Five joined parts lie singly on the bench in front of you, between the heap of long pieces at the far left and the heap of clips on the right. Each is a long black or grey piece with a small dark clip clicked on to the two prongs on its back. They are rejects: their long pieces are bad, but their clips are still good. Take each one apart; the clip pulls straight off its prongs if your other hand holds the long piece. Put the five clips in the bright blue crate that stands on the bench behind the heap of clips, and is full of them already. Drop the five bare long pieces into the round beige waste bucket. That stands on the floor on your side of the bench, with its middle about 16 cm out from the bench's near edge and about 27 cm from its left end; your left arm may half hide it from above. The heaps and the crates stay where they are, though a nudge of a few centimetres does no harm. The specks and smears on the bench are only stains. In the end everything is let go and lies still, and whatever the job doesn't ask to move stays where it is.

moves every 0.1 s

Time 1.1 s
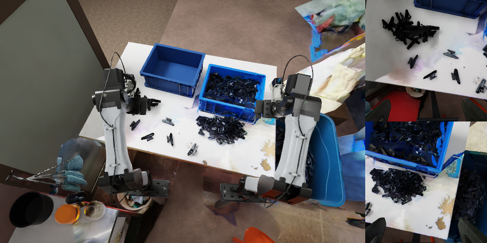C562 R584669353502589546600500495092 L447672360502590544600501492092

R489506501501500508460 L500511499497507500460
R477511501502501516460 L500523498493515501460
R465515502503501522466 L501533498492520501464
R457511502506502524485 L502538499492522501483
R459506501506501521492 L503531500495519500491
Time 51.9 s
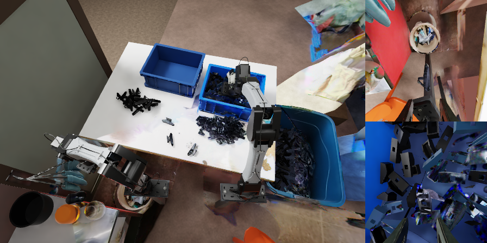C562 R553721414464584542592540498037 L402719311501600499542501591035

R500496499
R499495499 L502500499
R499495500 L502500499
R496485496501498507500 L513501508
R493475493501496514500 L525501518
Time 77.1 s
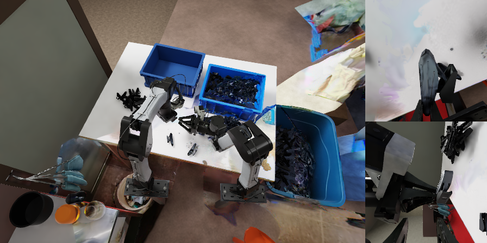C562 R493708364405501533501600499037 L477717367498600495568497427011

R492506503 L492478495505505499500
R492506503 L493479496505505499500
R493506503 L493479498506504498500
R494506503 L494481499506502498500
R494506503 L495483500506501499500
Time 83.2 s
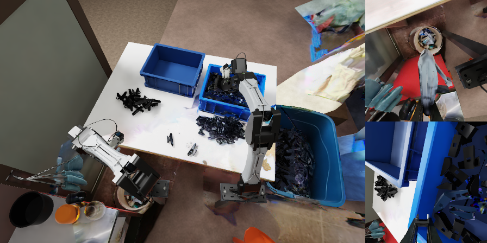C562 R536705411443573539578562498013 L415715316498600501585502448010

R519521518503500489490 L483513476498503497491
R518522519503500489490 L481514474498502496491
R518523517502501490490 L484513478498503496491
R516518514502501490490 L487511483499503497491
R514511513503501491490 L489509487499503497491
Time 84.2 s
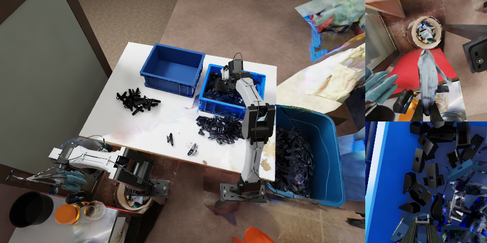C562 R544718418462583541590543498013 L405718302501600499587499451010

R505505507501500497490 L491504495
R504503507501500497490 L492505496
R503501506 L494504498
R502500504 L495504500
R501499503 L496504501
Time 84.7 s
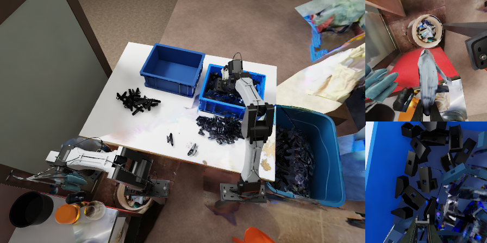C562 R546719419465584542592539498013 L403718301501600499587499451010

R500499503 L497504501
R500499502 L497504501
L497504501
L498503501
L499501501
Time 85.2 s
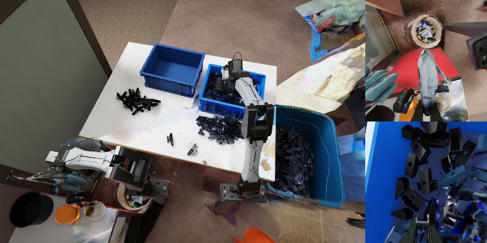C562 R546719420465584542592539498013 L403719301501600499587498450010

hold
R498499500
hold
hold
hold
hold
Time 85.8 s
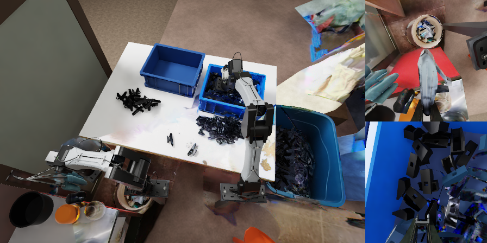C562 R546719420464584542592540499013 L403719301501600499587498450010

hold
hold
R500500500500500500526 L500500500500500500540
R500500500500500500526 L500500500500500500540
R500500500500500500520 L500500500500500500530
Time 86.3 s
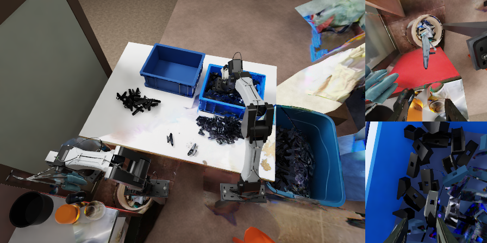C562 R546719420464584542592540499037 L403719301501600499587498450049

hold
hold
hold
hold
hold
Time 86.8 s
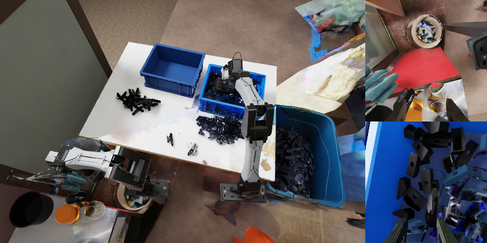C562 R546719420464584542592540499038 L403719301501600499587498450052

R500493498503503506500 L514501506
R499485497505505512500 L528501511501501499500
R498488492503505511500 L528502509
R501478487502506512500 L535504509501499498500
R501465489505506512500 L542506511501498496500
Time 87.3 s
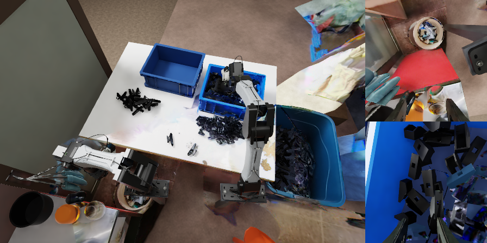C562 R544720420457578545587549497038 L409718305499600500585501447052

R501458489506507514500 L551506514501498495500
R501465490505506511500 L538506509501496496500
R501469488504506511500 L538507509501495496500
R500471487503506512500 L542508510501496496500
R501469486504506514500 L550507512501497496500
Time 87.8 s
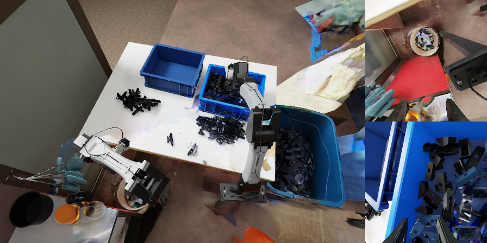C562 R544711419450569553580560496038 L423718311499600502583502444052

R502472488503505511500 L538506507501495496500
R501471485503506511500 L537507506500493495500
R500471484504506512500 L541509507499494495500
R500470481504506514500 L548509508499494495500
R501474483502505511500 L536508503499492496500
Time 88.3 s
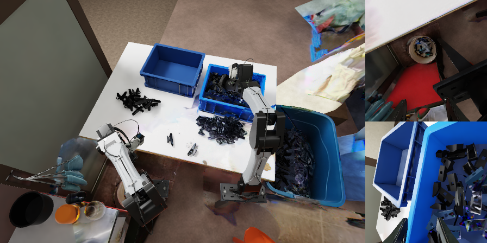C562 R543703417445558560570571496038 L437718318500600506580504441052

R501476481502506512500 L535508502498490496500
R500477479503506512500 L539508503497491496500
R500478475503506514500 L544509505497492496500
R501480479502505511500 L531508500497490497500
R501484477501505512500 L530509501498489498500
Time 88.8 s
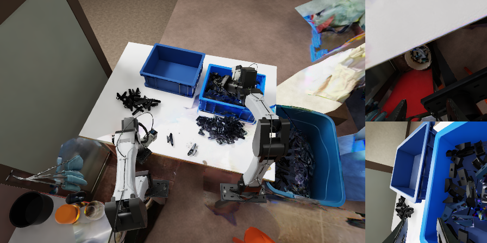C562 R542697413441547566560580497038 L452718323503600507580502440052

R500488474502506512500 L534508505498491498500
R500490470502507514500 L539509507498493499500
R501491475500505511500 L526508502497491499500
R500493475500505512500 L525506504498490500500
R500494474502506512500 L530504508499492500500
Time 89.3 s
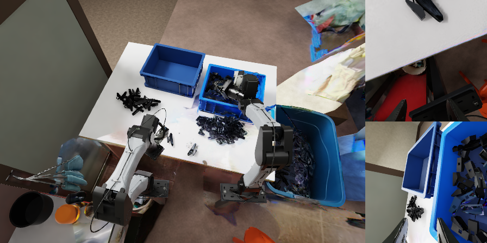C562 R542694406439535571549587498038 L466720327505600506581500441052

R500497469502506514500 L537502512500494500500
R500497475500505511500 L525501509501493501500
R499499475499505512500 L524500510501493501500
R498499473501505512500 L529499512502494501500
R498501469502506514500 L536500516502496501500
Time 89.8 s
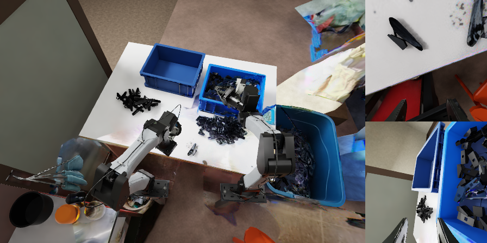C562 R542694399439523576536593501038 L480721332506600505581498441052

R500501476500506511500 L524500510502495502500
R500503477499506511500 L524501511502495502500
R499502476501506512500 L528501513503496501500
R499503472502507513500 L536502516503497501500
R500504478499506511500 L524501511502497502500
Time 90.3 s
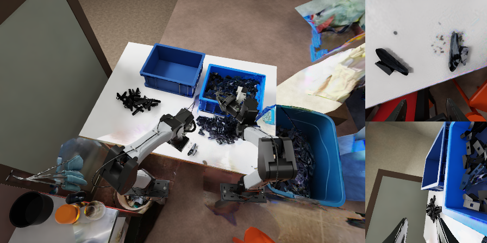C562 R541695391440511579524597505038 L494722337507600506581498442052

R500506478499507511500 L524504511502496501500
R501503478501507512500 L526506512503497501500
R501506477501507512500 L529509512503498501500
R502507479499507511500 L524508509502498502500
R503508483498507511500 L517509507502497502500
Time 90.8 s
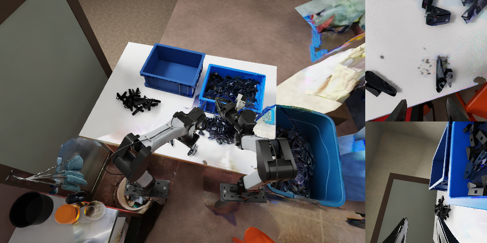C562 R539695385443499582512599509038 L505725342508599507581498442052

R504509485498507510500 L513509507503498502500
R504509487498507509500 L509510505503498502500
R504513489496506508500 L507508504502498502500
R504513490496505507500 L505507503502498502500
R505511491497505506500 L505506503502499502500
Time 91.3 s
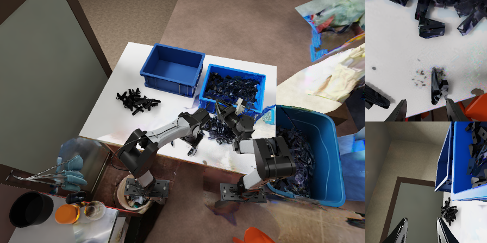C562 R539694382446492584504599511038 L509729343508599508582498442052

R504511491497505506500 L505506503502499502500
R503511490497505506500 L505506503502499502500
R504511491497504505500 L504505503502499502500
R505510492496504504500 L502503502502499502500
R505509493496503503500 L501502502502499502500
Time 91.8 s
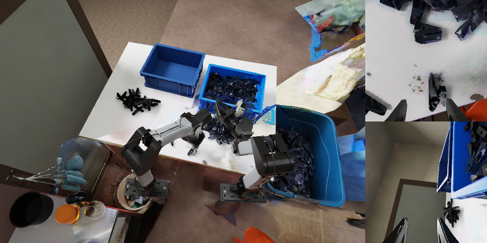C562 R539695381448490585500599512038 L511731344508599508581498442052

R504507493497503502500 L500501502503498502500
R504507493497503502500 L500501501503499502500
R504507493497503501500 L499501501502499502500
R503503495
R502499497
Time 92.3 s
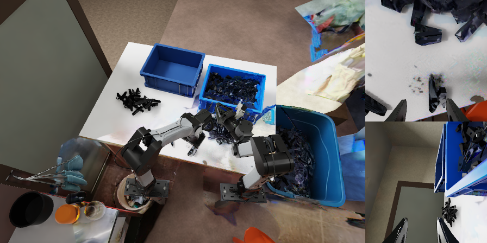C562 R540698380450493586499600508038 L512731344507599510582500442052

R501496498
R500496498
R499496498
hold
hold
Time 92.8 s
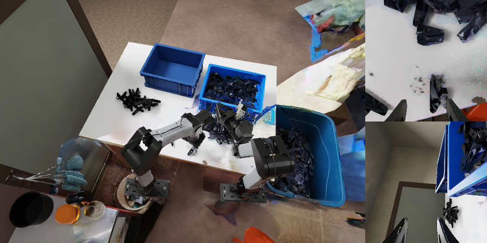C562 R540697379451492586499600509038 L511731345506599510582501443052

hold
hold
L504509495
L506515491
L504517489
L495521490498499502500
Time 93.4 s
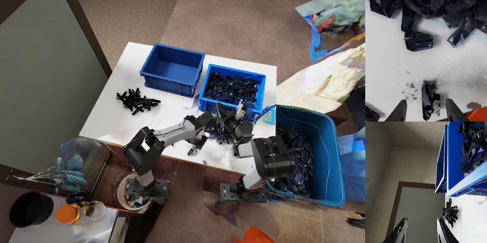C562 R540697379451492587499600509038 L515733344509599512581500442052

L493521494498498502500
L491517494498499503500
L491516495498499503500
L493514496
L493515496498499502500
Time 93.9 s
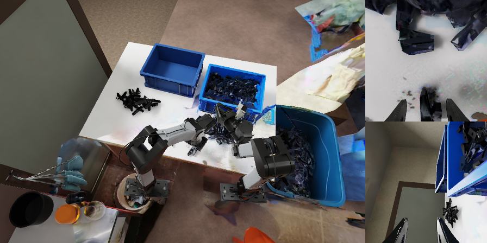C562 R540697379451492587499600509038 L515738344509599512582500442052

L493514496498499503500
L493513496498500503500
L494513497498500502500
L495513497
L493511496498500502500
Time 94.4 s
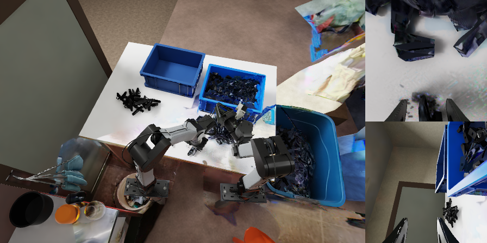C562 R540697379450492587499600509038 L516740344509599512582500443052

L492509495498500503500
L492507495498500503500
L493507495
L493506496
L493505496
